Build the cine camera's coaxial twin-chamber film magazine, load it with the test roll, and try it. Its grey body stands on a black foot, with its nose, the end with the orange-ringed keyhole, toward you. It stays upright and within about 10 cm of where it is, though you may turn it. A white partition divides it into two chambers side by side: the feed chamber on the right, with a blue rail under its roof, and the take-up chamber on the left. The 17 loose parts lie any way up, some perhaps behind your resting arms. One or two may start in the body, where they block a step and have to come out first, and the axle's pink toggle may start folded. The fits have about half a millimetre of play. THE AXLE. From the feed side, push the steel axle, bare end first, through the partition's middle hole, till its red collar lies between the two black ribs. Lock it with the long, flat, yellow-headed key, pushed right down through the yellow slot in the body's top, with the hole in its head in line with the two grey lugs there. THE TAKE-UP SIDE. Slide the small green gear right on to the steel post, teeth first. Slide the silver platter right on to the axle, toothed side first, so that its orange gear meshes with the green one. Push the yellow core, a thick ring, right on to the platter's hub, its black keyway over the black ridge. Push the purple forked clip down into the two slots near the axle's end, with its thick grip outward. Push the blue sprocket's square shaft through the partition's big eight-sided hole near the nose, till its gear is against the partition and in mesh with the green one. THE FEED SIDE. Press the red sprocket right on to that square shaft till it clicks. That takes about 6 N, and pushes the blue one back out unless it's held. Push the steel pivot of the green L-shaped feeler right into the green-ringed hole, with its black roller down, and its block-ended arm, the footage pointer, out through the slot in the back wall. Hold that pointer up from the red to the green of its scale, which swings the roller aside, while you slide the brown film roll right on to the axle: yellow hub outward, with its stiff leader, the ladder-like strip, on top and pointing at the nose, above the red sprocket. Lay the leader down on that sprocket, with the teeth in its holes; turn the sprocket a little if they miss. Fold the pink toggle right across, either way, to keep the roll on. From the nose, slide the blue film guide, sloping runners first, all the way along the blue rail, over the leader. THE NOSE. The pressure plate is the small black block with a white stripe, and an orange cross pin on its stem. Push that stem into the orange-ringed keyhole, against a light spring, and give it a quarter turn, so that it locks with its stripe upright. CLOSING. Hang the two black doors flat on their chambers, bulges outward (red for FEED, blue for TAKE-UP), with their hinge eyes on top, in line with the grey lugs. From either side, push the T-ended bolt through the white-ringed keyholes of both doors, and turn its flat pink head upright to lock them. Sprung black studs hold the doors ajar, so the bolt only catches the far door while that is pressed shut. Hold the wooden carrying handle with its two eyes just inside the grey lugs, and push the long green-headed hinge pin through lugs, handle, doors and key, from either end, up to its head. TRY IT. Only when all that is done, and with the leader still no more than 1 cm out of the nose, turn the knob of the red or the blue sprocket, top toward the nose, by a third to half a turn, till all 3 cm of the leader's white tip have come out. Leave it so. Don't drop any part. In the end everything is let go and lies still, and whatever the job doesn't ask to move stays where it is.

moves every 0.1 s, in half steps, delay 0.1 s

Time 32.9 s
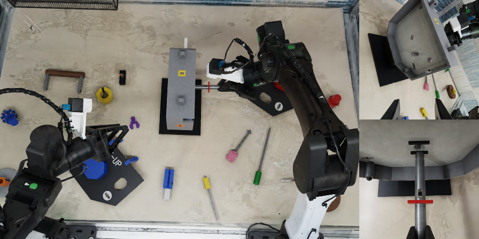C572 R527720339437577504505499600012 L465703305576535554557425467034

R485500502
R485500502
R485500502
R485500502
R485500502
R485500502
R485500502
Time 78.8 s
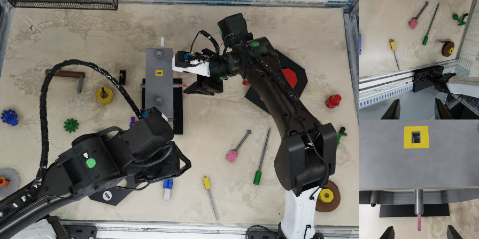C572 R504715341429571501500498600057 L504690278555583501582445515034

L517554476476490537500
L517558476477490539500
L520552479482494535500
L520568480481494539500
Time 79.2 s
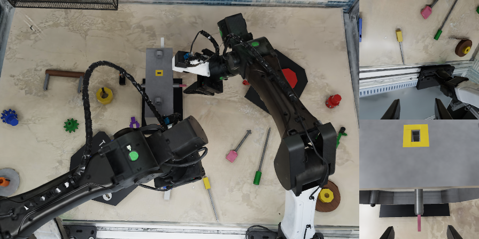C572 R504715341429571501500499600057 L511698275543590493589459522034

L512576485483494541500
L514570487485494540500
L509580496488494538500
L500586508488494536500
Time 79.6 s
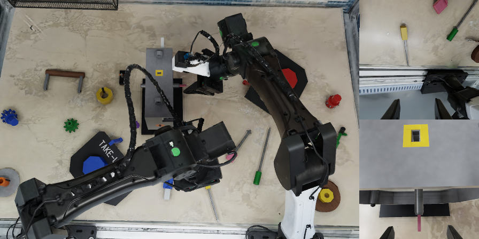C572 R504715341429571501500499600057 L517708273529595486594475525034

L497586518491494535500
L494590523491496533500
L488590528494496531500
L483582531495496528500
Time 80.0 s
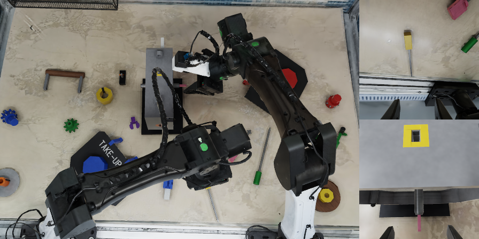C572 R504715341429571501500499600057 L520722276518597482596487526034

L483560526496498522500
L485552519498500516500
L485546510498500514500
L483548508498500514500
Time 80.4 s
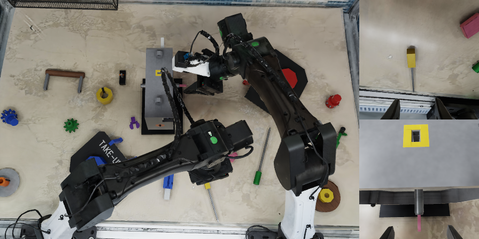C572 R504715341429571501500499600057 L521729279515597482596491527034

L478552504498500516500
L474554503495500517500
L472550503495500517500
L472546503495500517500
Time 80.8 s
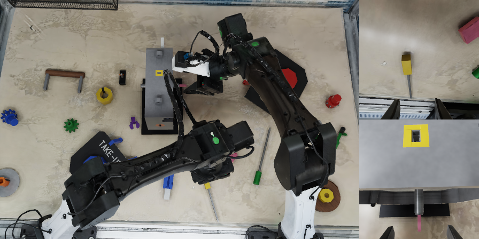C572 R504715341429571501500499600057 L522733280514597482596491527034

L471544500495500517500
L469544498495500517500
L469544498495500517500
L469538498495498517500
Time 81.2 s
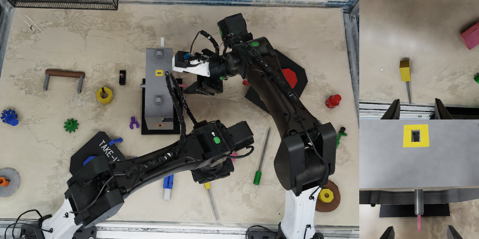C572 R504715341429571501500499600057 L522736280514597481596491527034

L469532498495498517500
L468528498495498517500
L468528498495498517500
L468528498495498517500
L468526498495498517500
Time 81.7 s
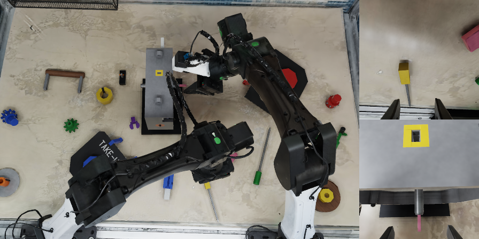C572 R504715341429571501500499600057 L522737281514597481596492527034

L468524496495498517500
L474514495496500514500
L485504496498500508500
L493500496
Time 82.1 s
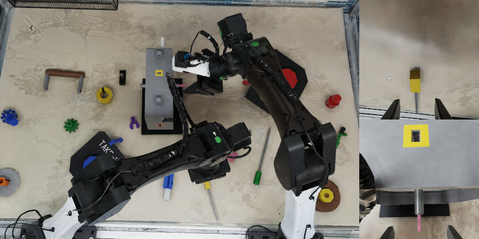C572 R504715341429571501500499600057 L519740280507598480596499527034

L498498499
hold
hold
L504498501
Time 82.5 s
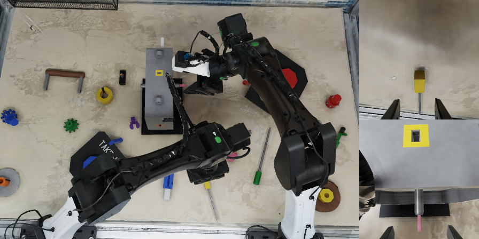C572 R504715341429571501500499600057 L518740280506598479596500527034

L504498501
L504498501
L504498501
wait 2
L504498501
L506514493
L509526488498502499500
L510530486
L507536488
L506536485
L507534483496500499500
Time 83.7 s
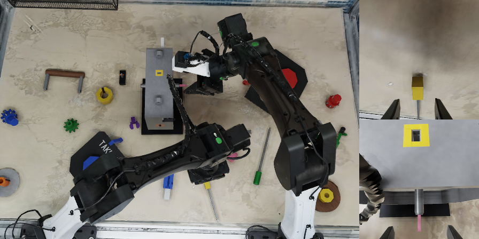C572 R504715341429571501500499600057 L518744280506598479596500527034

L509530484
L509526484
L509524484
L507526483
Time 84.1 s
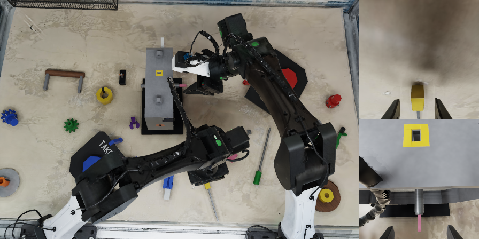C572 R504715341429571501500499600057 L519747280506598480596500527034

L507528483
L505522483
L504516485
L504510485
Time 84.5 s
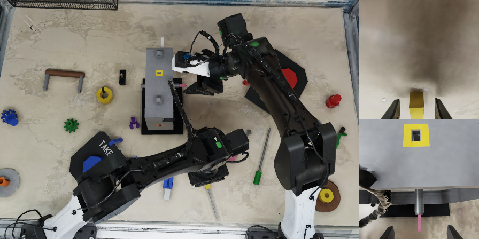C572 R504715341429571501500499600057 L519750279506598480596500527034

L504508486
L504508486
L502508486
L501506490
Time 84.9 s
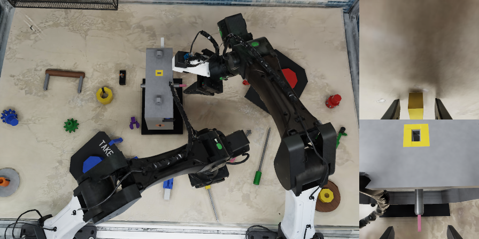C572 R504715341429571501500499600057 L519750278506598479596499527034

L499504496
hold
hold
hold
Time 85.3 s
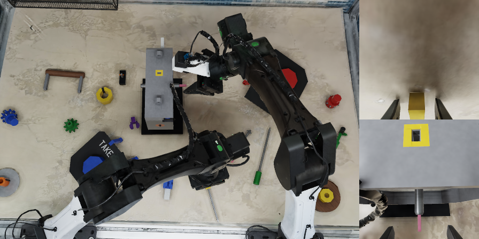C572 R504715341429571501500499600057 L519751277506597478596500527034

L499500502500500500466
L499500502500500500466
L499500502500500500486
L499500502500500500487
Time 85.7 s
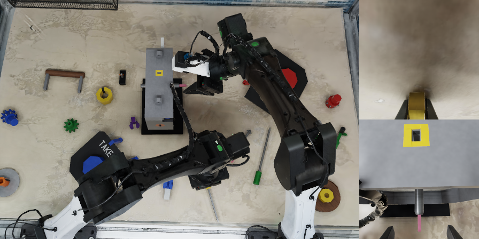C572 R504715341429571501500499600057 L519751277506597478596500527014

L500500500500500500487
L500478500
L500454500
L500432500
L504414501
L502428501
L496446499
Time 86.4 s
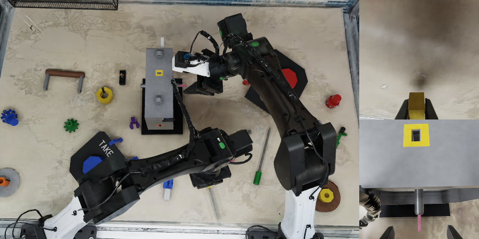C572 R504715341429571501500499600057 L520745278505597478596501527014

L494460498
L498462499
L502464501
L504464501502500494490
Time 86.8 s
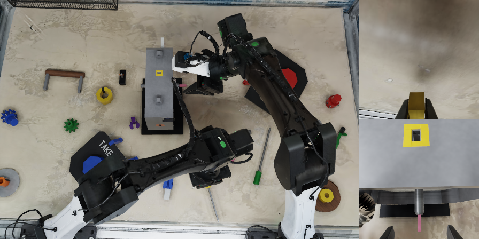C572 R504715341429571501500499600057 L519744277503597477596503527014

L505464503502500494490
L507468504502500494490
L504480501
L500496500
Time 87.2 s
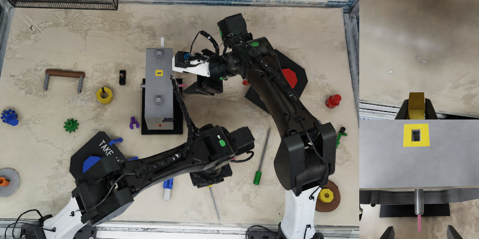C572 R504715341429571501500499600057 L520739278506597478596500527014

L498504499
L498508499
L500508500
L500508500
L500508500
L500506500
L500506500
L500506500
L500506500
L504482516498508491490
L508456533499514481490
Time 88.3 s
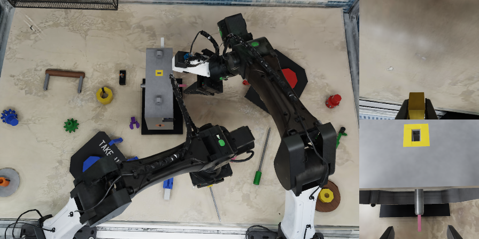C572 R504715341429571501500499600057 L520739277506597477596500526014

L509442542498516477490
R528498512500506500500 L508434548499520473490
R556496521500512500500 L506430541500522471490
R575492528500514500500 L505430535500526471490
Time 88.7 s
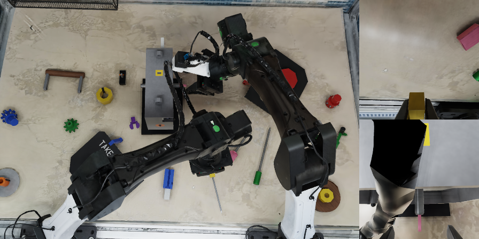C572 R505716341430571501501499600057 L521732285516596476597489520014

R593486533502518501500 L504430532501526467490
R596478530504516501500 L503426534503526466490
R587476523505514503500 L501430533505526466490
R584472518505514503500 L505426536508526463490
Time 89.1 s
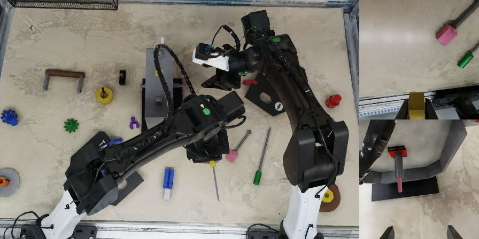C572 R520717348431572508512500599057 L521725291525593472597477510014

R587468517505516503500 L504424538510526461490
R583464514507516504500 L505424536512526462490
R584462518507518504500 L504424538514524462490
R584460520509520505500 L502424538517524461490
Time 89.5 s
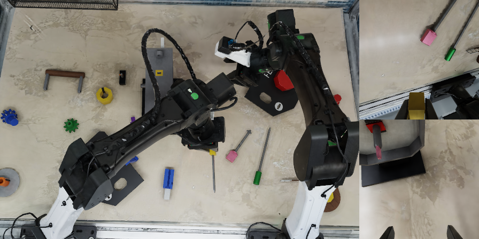C572 R534718351433572515523501597057 L521718297535589472593463499014

R583458524510520503500 L501426535517524461490
R581460530510524503500 L498422537519524461490
R581460538512526503500 L500420539521524460490
R577462543512528503500 L500422537521524460490
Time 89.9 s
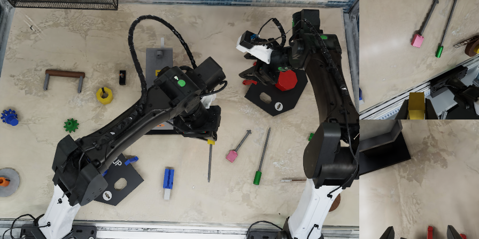C572 R547718355435572522534502594057 L520712303544585472586451489014

R527454522508518510500 L498422537523524461490
R477444500503508519500 L498420537525524459490
R443440483501498527500 L497420534525522461490
R422432465498494532500 L494416538529524460490
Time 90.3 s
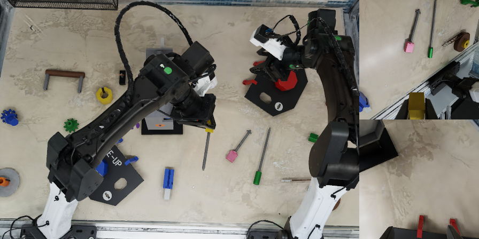C572 R550717356433570526541505591057 L518706308553580473578441478014

R419422455495492536500 L494412540532524457490
R434422462498494532500 L493420533531522463490
R435420458495494534500 L491418533533522461490
R434422451493494535500 L493414535536522460490
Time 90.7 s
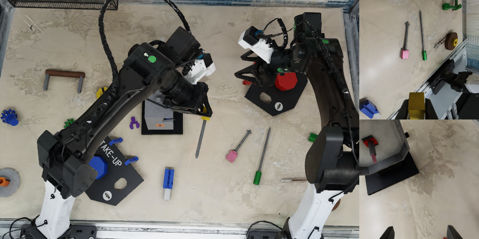C572 R538712350423561519536517592057 L516700314561575476567434465014

R442428455494494531500 L494418531533520461490
R441424451492492531500 L491412535538520460490
R439420449491490533500 L488408536542522459490
R450428454492492531500 L490414530539520463490
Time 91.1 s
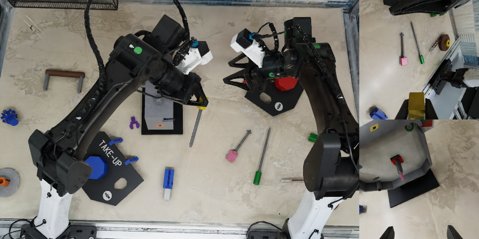C572 R529708343415552511529528591057 L513694319568570479556431453014

R448426447489492532500 L485412531541520461490
R448424440487490534500 L483410531543520462490
R457428451490492528500 L487418525540518465490
R471436468498494522500 L482410528545518462490
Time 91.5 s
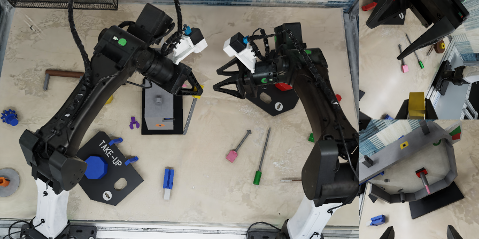C572 R521703335409542503521540589057 L509688324575564483544432441014

R488448484502498515500 L478406529550520462490
R498458491506500510500 L471400532556522459490
R500462494506500508500 L468396535561522458490
R500462494507500506500 L465396530563522459490
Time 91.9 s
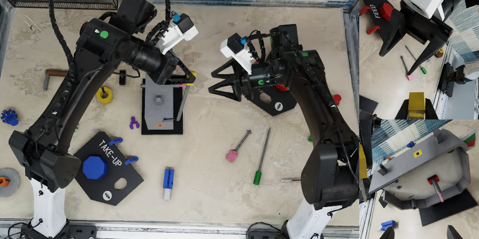C572 R520701334408538501519543588057 L504681330582557488532438428014

R500462494507500506500 L466396526565522459490
R500466494507500506500 L463398521566522462490
R501476496505500503500 L462400519568522462490
R502490501 L460408516569520465490
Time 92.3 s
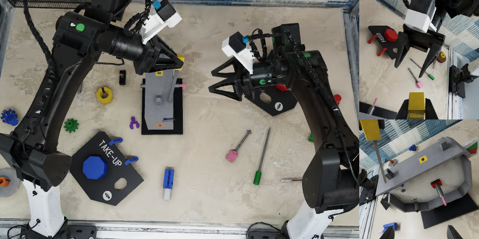C572 R519696333407536502518540590057 L497673335588547493519453414014

L461414514571520465490
R501506502 L458428509571520467490
R501504502 L459442508570518469490
R501506502 L474456505554514477490
